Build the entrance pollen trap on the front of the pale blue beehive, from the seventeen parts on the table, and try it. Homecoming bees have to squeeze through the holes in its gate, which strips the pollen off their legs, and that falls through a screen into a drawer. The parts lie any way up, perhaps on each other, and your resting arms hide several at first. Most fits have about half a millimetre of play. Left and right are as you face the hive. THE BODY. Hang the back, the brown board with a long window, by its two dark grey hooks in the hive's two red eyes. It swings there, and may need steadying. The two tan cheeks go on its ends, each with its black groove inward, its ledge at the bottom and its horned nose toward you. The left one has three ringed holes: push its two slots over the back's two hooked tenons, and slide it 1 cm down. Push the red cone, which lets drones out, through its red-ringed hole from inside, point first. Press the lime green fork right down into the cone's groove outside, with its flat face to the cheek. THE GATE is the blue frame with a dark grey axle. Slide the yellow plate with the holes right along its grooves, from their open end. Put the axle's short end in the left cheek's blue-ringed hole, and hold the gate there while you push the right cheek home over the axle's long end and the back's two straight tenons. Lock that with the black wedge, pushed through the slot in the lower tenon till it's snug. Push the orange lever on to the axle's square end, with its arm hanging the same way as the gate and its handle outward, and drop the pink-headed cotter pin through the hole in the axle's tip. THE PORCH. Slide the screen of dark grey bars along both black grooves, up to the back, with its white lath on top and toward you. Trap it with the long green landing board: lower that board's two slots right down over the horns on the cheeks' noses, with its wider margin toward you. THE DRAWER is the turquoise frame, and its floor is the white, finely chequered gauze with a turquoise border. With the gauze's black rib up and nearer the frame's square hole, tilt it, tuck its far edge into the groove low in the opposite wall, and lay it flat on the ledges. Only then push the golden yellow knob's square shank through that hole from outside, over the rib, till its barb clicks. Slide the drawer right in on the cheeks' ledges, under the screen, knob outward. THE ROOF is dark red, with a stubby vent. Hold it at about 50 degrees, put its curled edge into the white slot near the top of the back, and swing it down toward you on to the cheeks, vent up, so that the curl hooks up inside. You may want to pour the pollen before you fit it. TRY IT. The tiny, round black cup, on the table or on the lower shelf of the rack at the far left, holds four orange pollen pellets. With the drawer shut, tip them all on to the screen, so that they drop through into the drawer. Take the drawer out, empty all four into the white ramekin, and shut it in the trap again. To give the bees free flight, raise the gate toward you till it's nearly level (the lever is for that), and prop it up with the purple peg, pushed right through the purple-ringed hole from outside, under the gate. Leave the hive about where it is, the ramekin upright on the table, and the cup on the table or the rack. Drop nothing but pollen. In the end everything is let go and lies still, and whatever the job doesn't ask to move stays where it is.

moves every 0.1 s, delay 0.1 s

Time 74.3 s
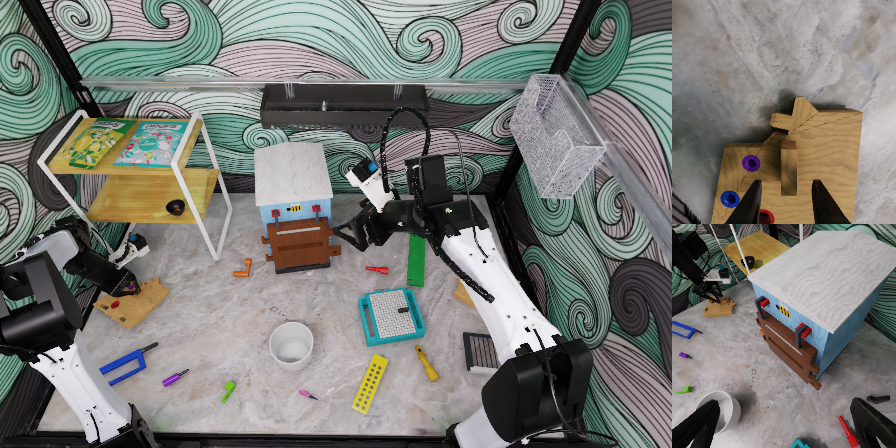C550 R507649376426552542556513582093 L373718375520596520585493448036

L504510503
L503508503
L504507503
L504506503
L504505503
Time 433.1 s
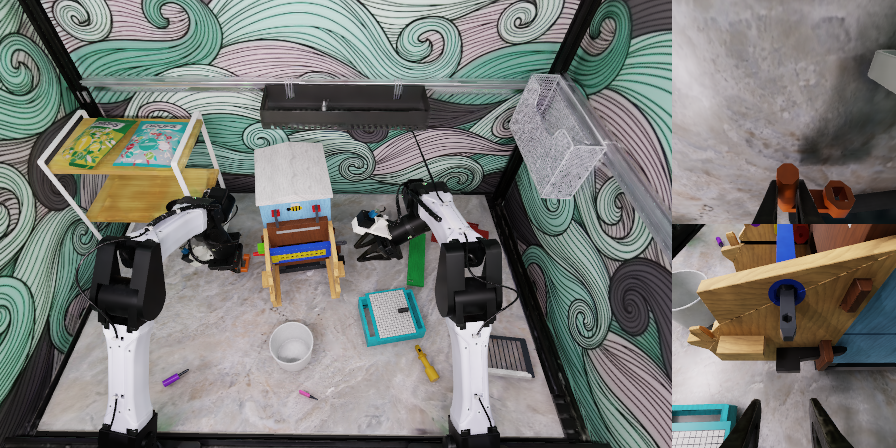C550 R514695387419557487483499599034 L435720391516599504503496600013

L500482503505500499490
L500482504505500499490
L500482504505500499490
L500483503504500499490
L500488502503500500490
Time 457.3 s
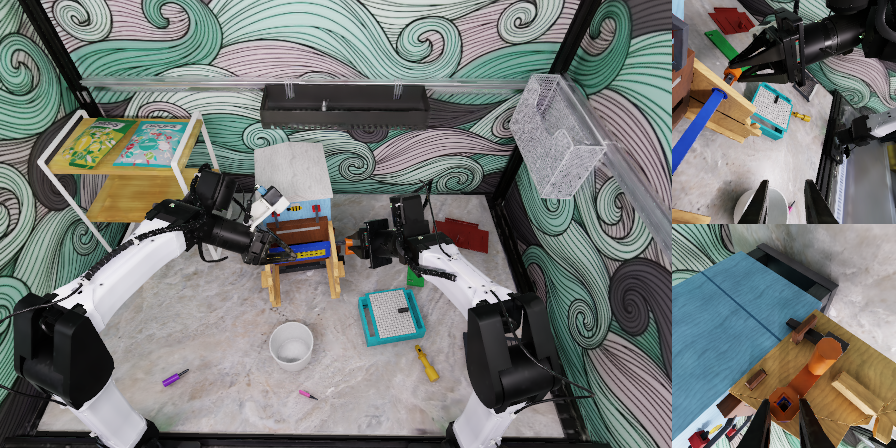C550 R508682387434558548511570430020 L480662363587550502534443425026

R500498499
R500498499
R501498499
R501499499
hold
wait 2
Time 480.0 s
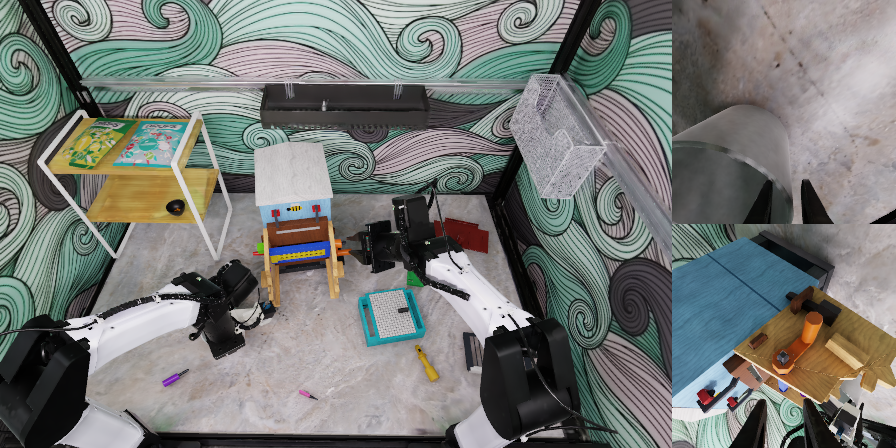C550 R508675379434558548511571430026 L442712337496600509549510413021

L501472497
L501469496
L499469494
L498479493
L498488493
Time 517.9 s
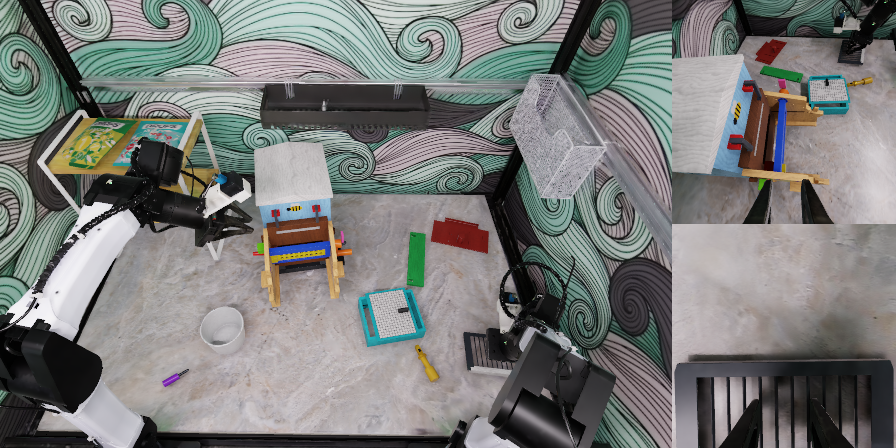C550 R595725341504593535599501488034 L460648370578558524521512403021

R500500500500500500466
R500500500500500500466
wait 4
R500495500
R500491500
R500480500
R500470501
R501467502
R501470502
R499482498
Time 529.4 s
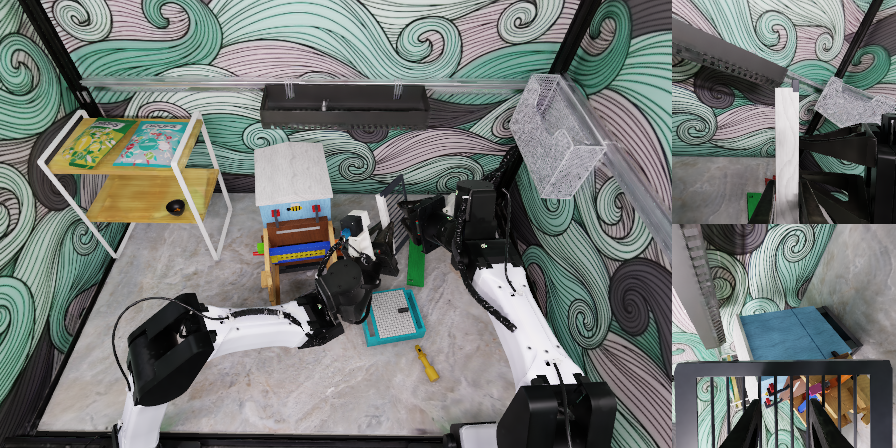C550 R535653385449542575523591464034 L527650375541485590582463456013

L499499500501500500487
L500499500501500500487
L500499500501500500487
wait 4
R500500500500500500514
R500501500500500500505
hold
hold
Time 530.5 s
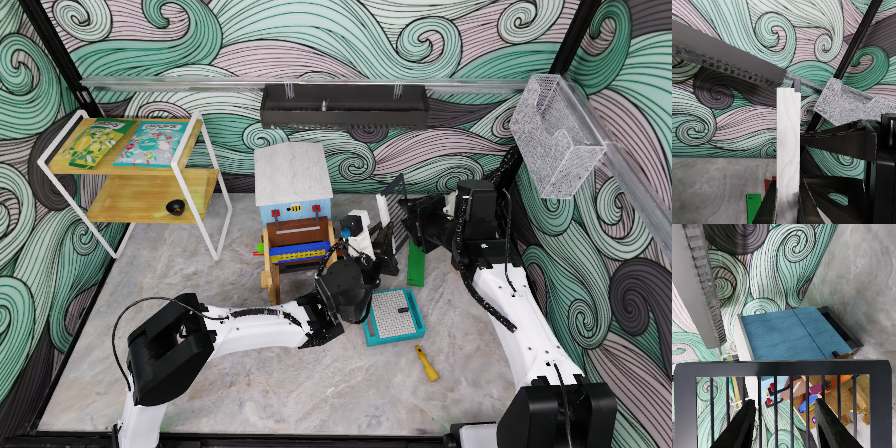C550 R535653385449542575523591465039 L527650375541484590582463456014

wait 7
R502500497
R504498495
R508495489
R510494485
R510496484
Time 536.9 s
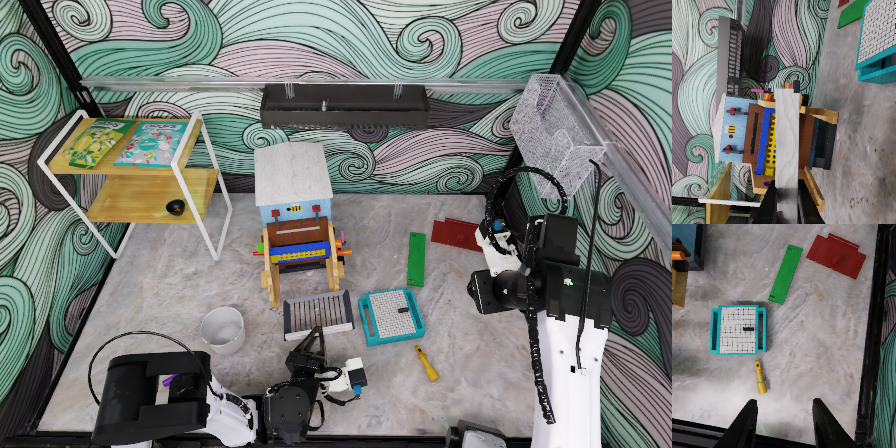C550 R567657341490584553598500518039 L492691336523501597509600497014

L490504497502497509490
L490504497502497508490
L493502500501498506490
L495501503501498503490
L496500505
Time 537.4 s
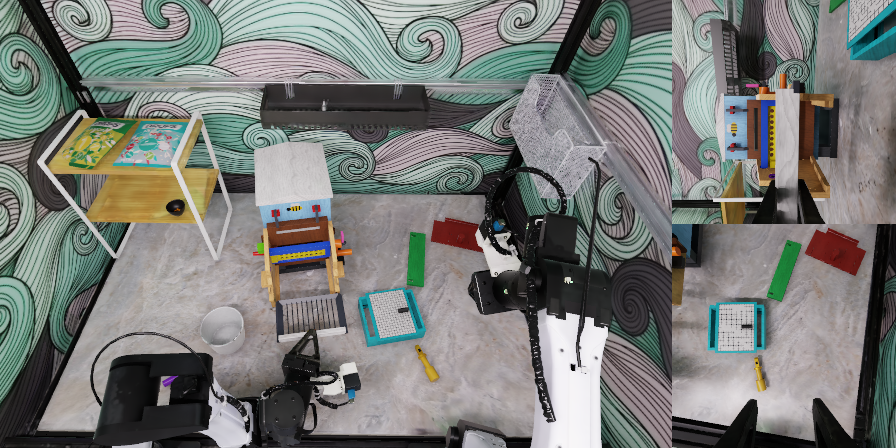C550 R567657341490585551598500517039 L490693336521502598499600498014

L496500506
L496500508
L498500505
L500499502
hold
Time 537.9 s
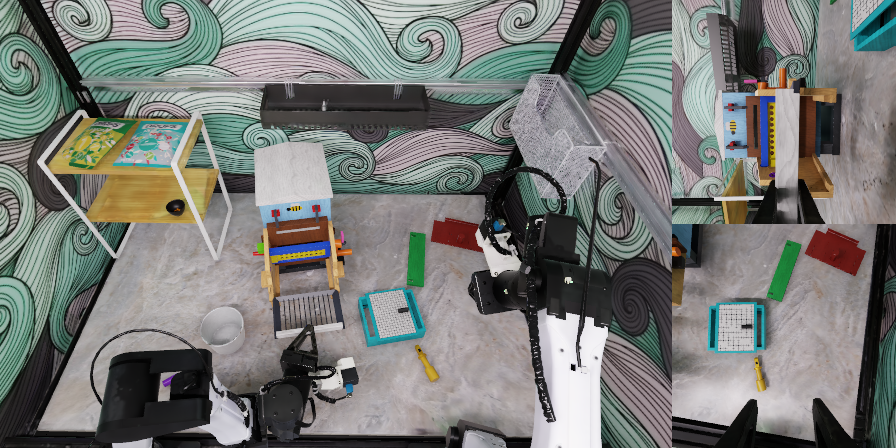C550 R567657341491585551598500517039 L488693338520502598498600499014

hold
hold
L500500502
L499501504
L498501506501500499490
L498501506
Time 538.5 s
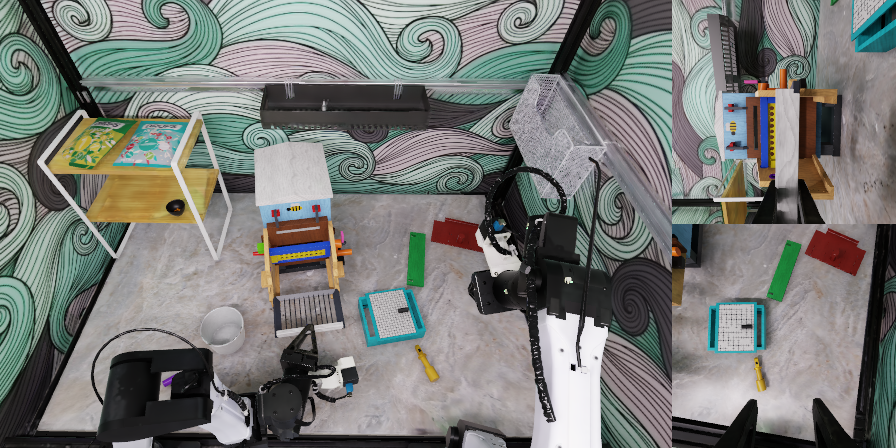C550 R567657341491585551598500517039 L488693339520501598499600499014

L499501506
L499500506501500499490
L499500505
L500500504
L500499503
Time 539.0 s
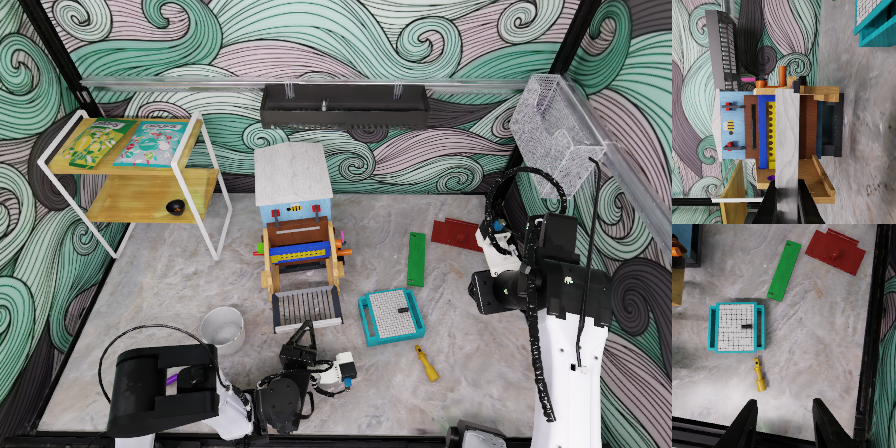C550 R567657341491585551598500517039 L488693341519501598499600500014

L500499503
L500499503
L500500503
L501499502
L501500501
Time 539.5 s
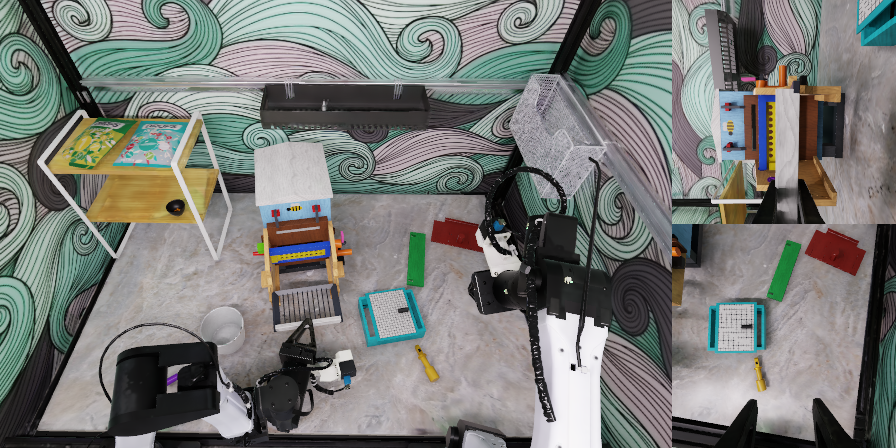C550 R567657341491585551598501517039 L487693342519501598499600500014

hold
hold
hold
L500499501
L500499502
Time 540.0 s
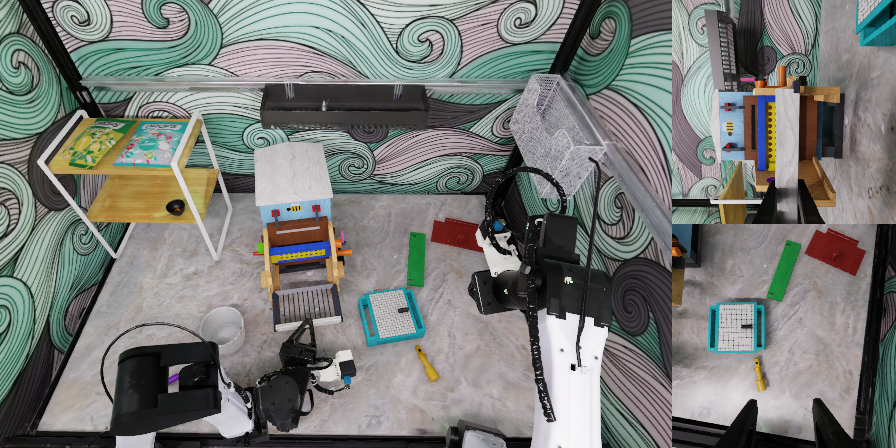C550 R567657341491585551598501517039 L487693342520501598499600500014

L500499503
L500499503
L500500504
L500500504
L501500503
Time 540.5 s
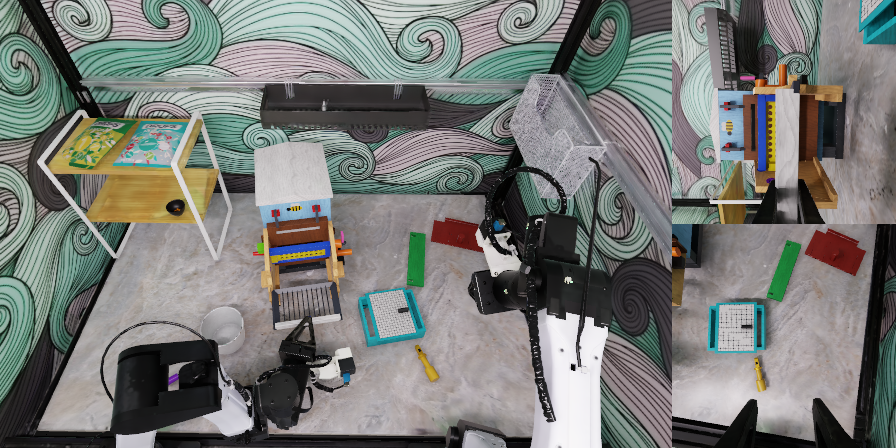C550 R567657341491585551598500517039 L487693344519501598499600500014

hold
hold
hold
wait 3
L501499502
L500499504
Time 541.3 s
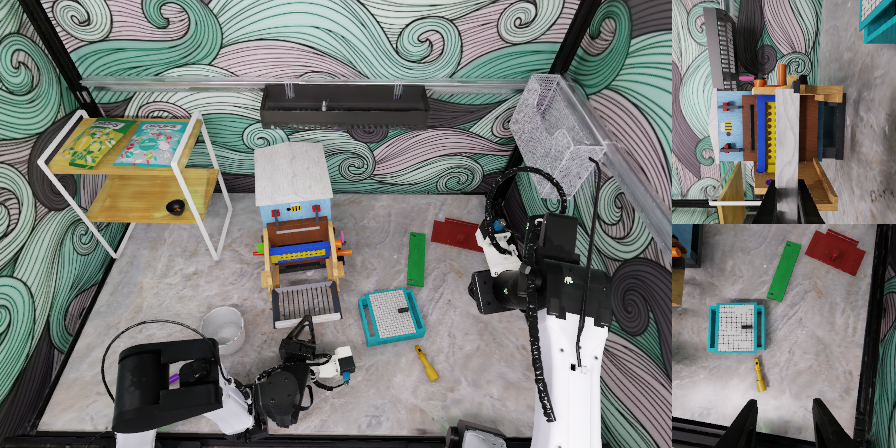C550 R567657341490585551598501517039 L487693344520500598499600500014

L500499505
L499499506
L500499505
L500500505
L500500504
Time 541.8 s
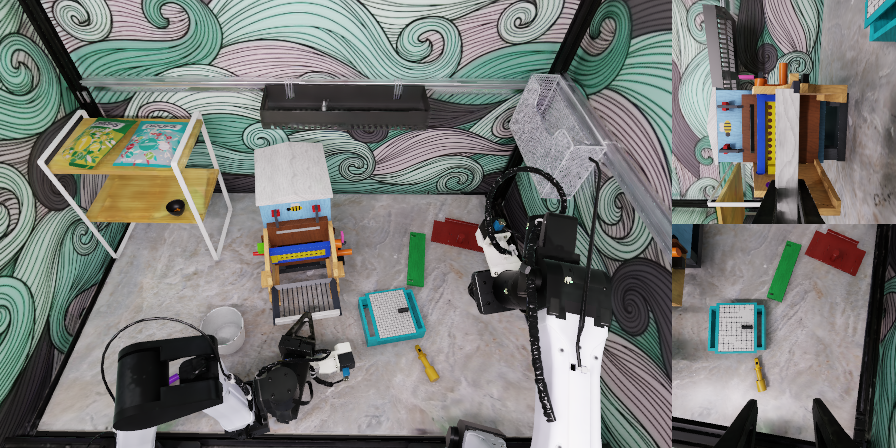C550 R567657341490585551598501517039 L487693346519500598500600500014

L500500504
L500500503
L501501503
L500501503
L500501503
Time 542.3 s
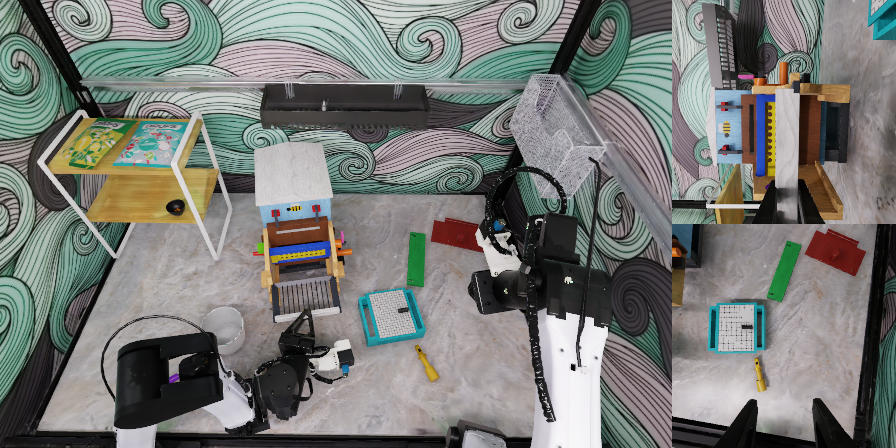C550 R567657341490585551598501517039 L487693348520500598500600500014

L499501503
L499501504
L500501503
L500501502
hold
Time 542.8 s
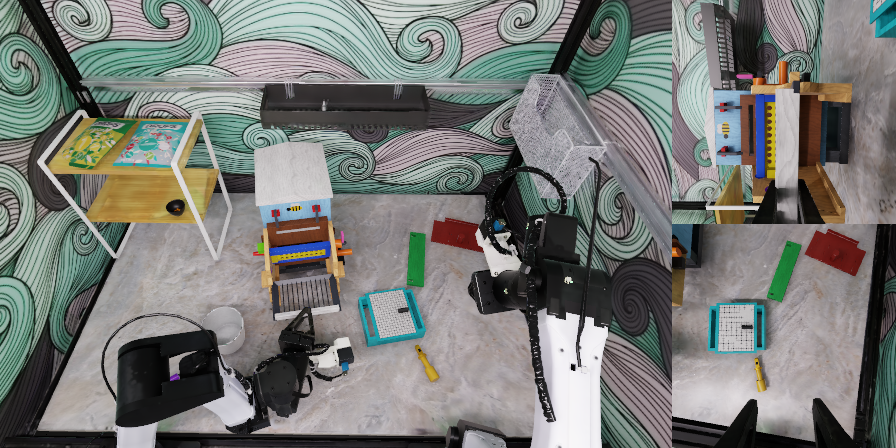C550 R567657341490585551598501517039 L486693349519500598499600500014

hold
L500501503
L499501505
L499501506
L499500506
L499500506
L500501506
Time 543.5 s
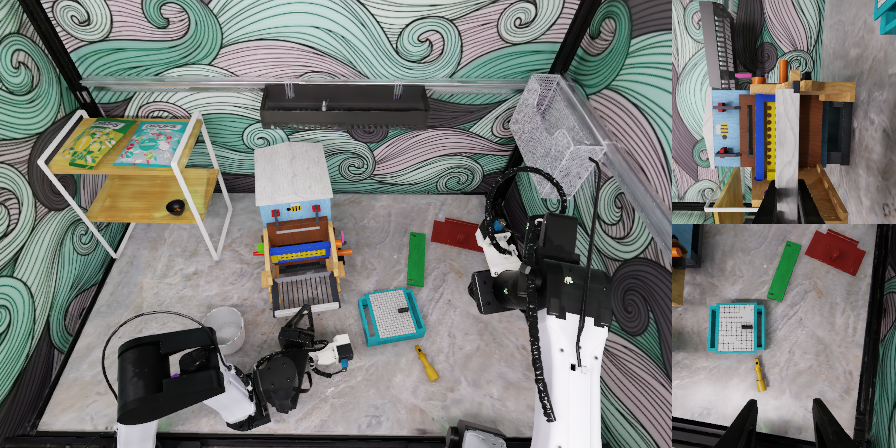C550 R567657341490585551598501517039 L486693351520500598499600500014

L499501508
L499500509
L499500510
L499501511
L499501511
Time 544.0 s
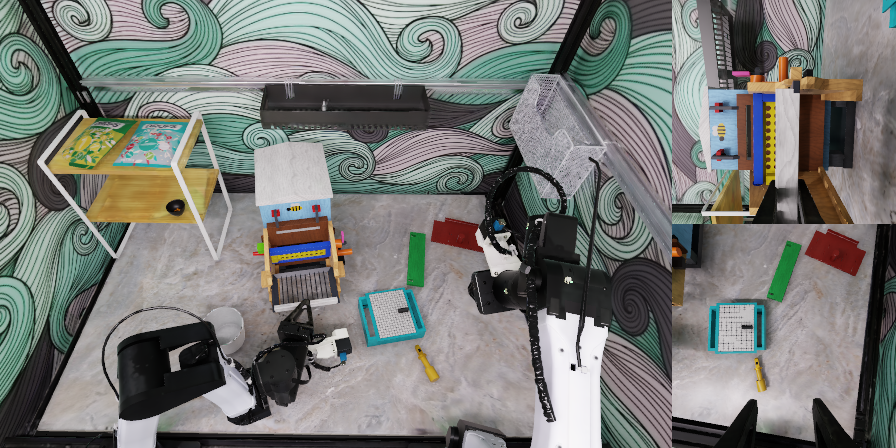C550 R567657341490585551598501517039 L485693354519500598499600500014

L499501511
L499501510500501500490
L499501511
L499501511
L499500511
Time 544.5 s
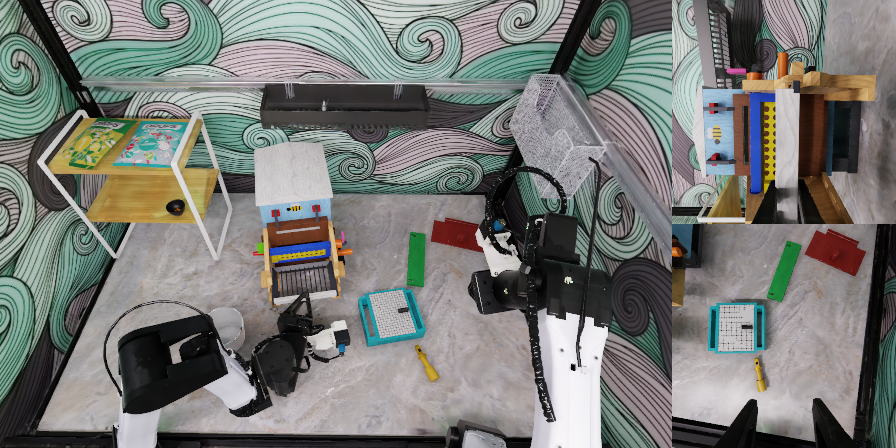C550 R567657341490585551598501517039 L485693359520500598499600500014

L499500510
L500500510
L500500510
L499500511
L499500511
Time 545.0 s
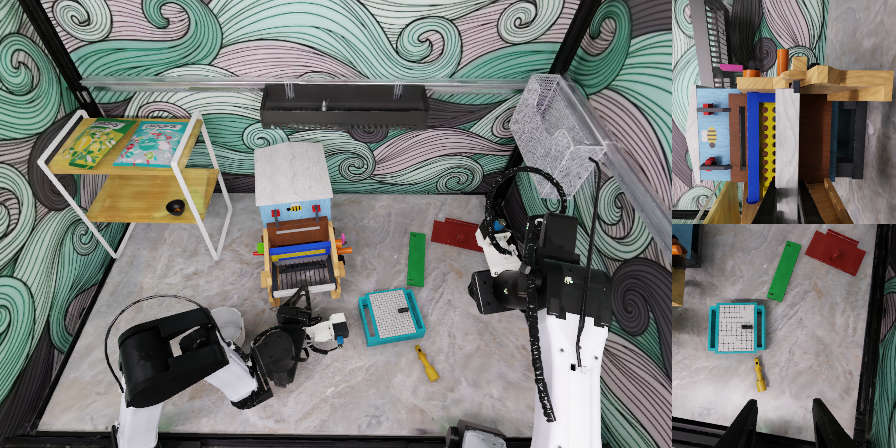C550 R567657341490585551598501517039 L484693363520500598499600500014

L499500511
L499500511
L499501511
L499500510
L499500510
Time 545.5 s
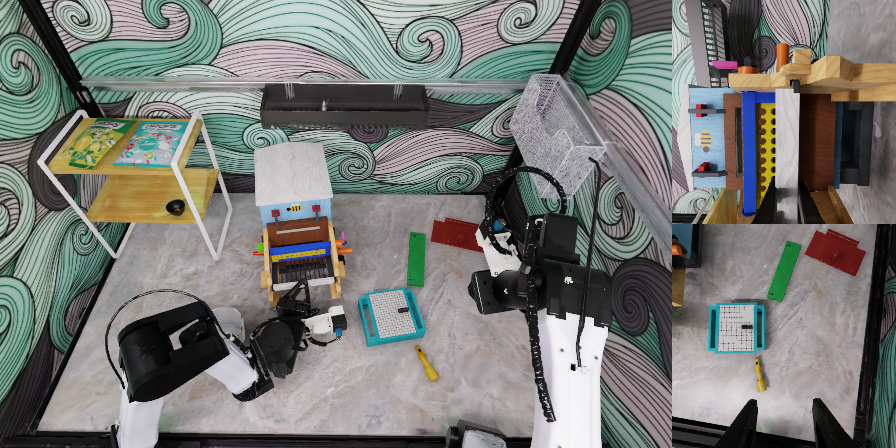C550 R567657341490585551598501517039 L483693367520500598499600500014

L499500508
L500500508
L499501508
L500501507
L500501504
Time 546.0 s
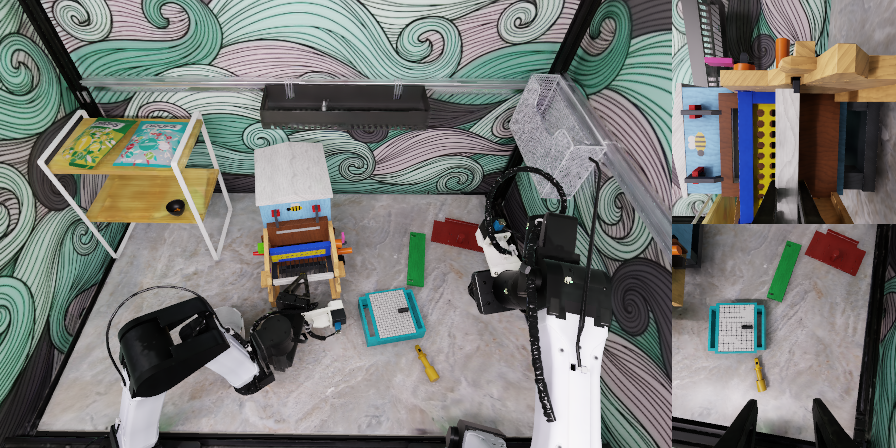C550 R567657341490585551598501517039 L483693370520500598499600500014

L500500504
L500500504
L500500504
L500500504
L500500504
L500501504
L500501504
L500500504
L500500504
L500500503
L500500503
L500500503
L500500503500500500514
L500500503500500500513
L500500503500500500511
L500503498
L502504495
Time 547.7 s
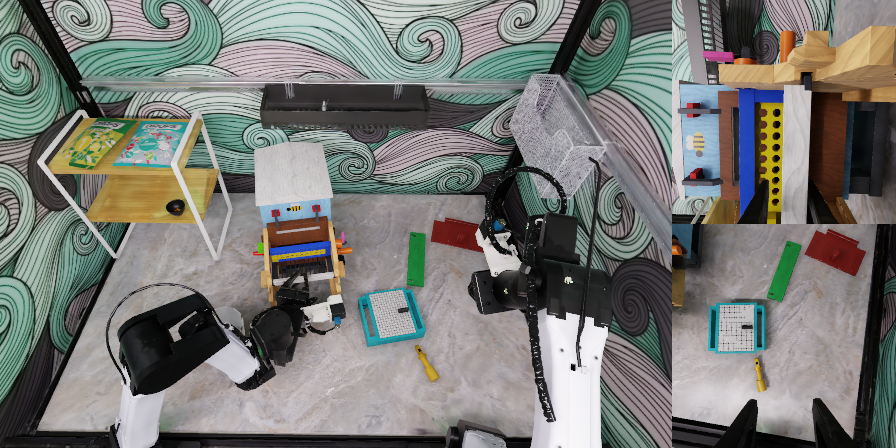C550 R567657341490585552598501517039 L483692372520499598500600501026

L501504495
L500503495
L500503496
L499503497
L499501499
L498501500
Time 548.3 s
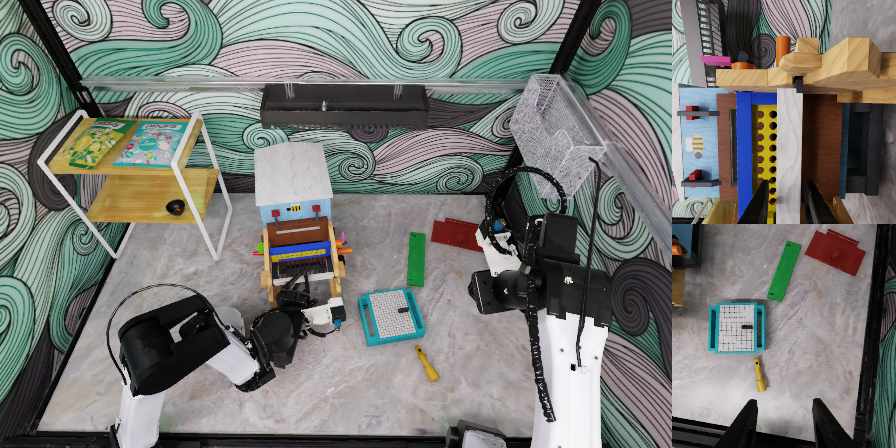C550 R567657341490585552598501517039 L483693371520500598499600500026

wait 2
L498500496
L498499493
L497499486
L497496483
L496495482
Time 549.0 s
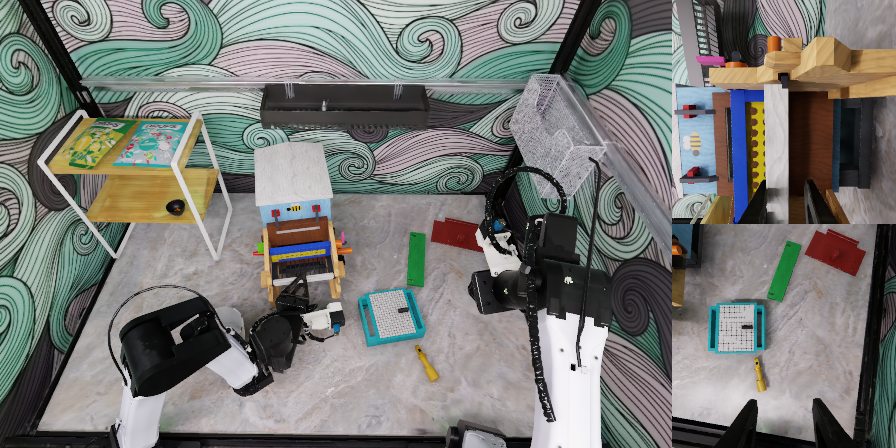C550 R567657341490585552598501517039 L482695367521501598498600499026

L496495484
L497495490
L497495492
L497494492
L496495490
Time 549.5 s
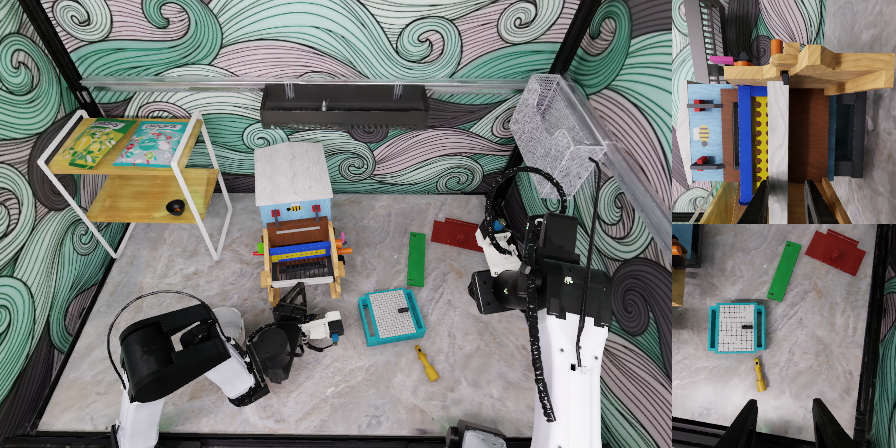C550 R567657341490585552598501517039 L482695364521501598499600500026

L497494490
L497491491
L498488495502499497500
L498487497502499496500
L498486500502499496500
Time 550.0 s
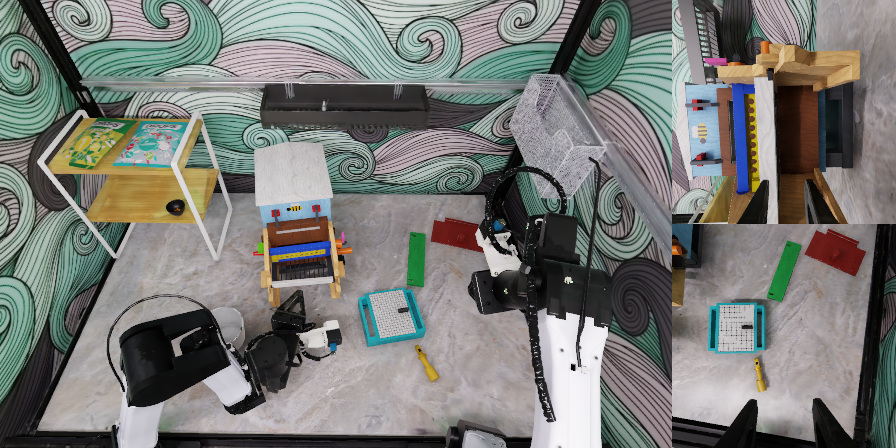C550 R567657341490585552598501517039 L481697360521503598495600498026

L499486500502499496500
L499486500502499496500
L499487500502499496500
L500490500502499497500
L500494500
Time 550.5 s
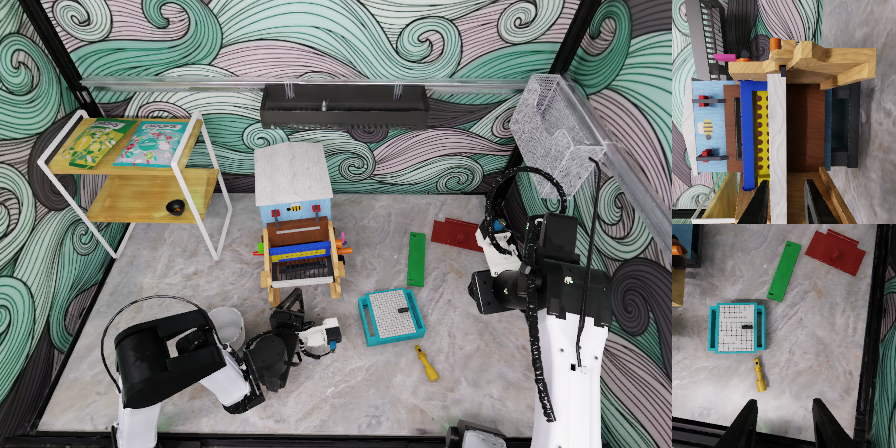C550 R567657341490585552598501517039 L480694360520501598498600499026

L501497500
L501497500
L501497500
L501497500
L501498500
L501498501
hold
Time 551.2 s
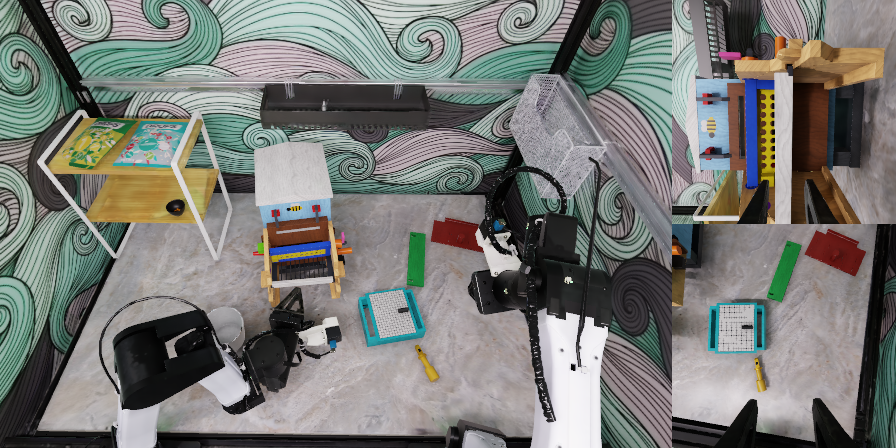C550 R567657341490585552598501517039 L480694360520500598499600500026

hold
hold
L502500500499500498474
L502501499497500495474
L504502497495499491490
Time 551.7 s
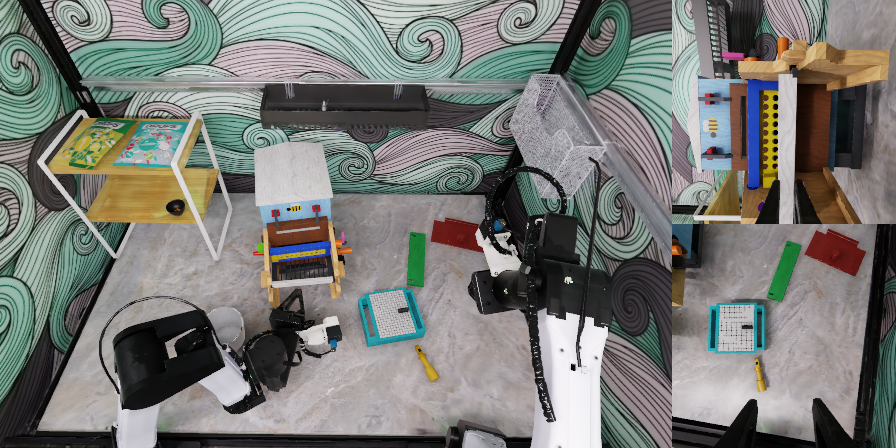C550 R567657341490585552598501517039 L481693360520500598501600500000

L505503495493498488500
L506505494492497486500
L504507494491497485500
L502508496490496485500
L500508497491496485500
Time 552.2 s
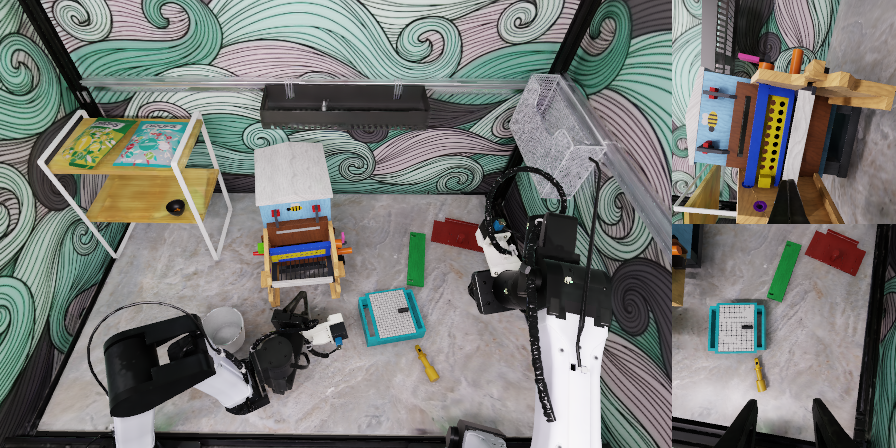C550 R567657341490585552598501517039 L484691358518502598520598494000

L499508502493496490500
L497510505494497494500
L496510507495498498500
L497508507496499500500
L496507509497499501500
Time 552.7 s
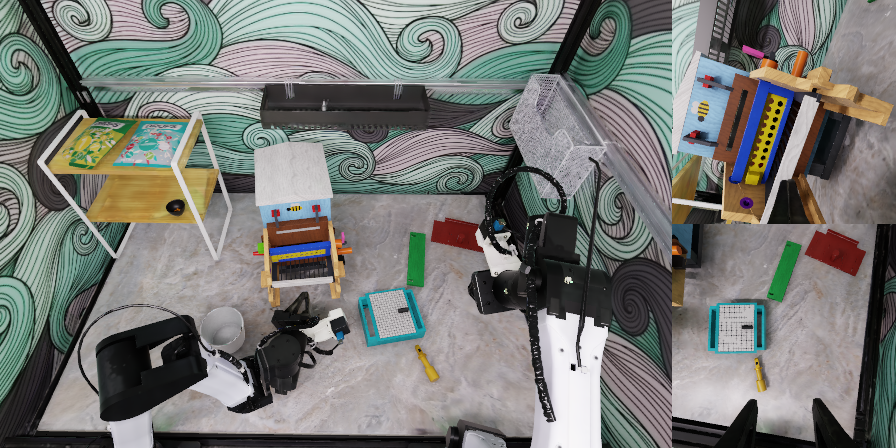C550 R567657341490585552598501517039 L484692358516506599531594490000

L497505508
L498505505
L499506503
L499506502
L499506502
L499506502
